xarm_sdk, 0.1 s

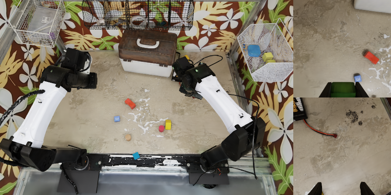R 295 -233 214, 34 -31 -89, -46 -88 14, 52. L 305 234 270, 49 -7 -87, -6 -100 4, 28. Camera -134 -34 925, 48 3 -87, 2 -100 -2
right.set_servo_cartesian([294.7, -232.6, 214.0, 171.3, -26.2, -23.7])
right.set_gripper_position(457)
left.set_servo_cartesian([305.1, 233.7, 270.1, 177.4, -29.8, -2.4])
left.set_gripper_position(247)

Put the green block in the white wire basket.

right.set_servo_cartesian([271.4, -199.6, 176.6, 173.3, -18.1, -17.3])
right.set_gripper_position(466)
left.set_servo_cartesian([332.2, 264.7, 315.0, 179.3, -38.8, 0.6])
left.set_gripper_position(0)
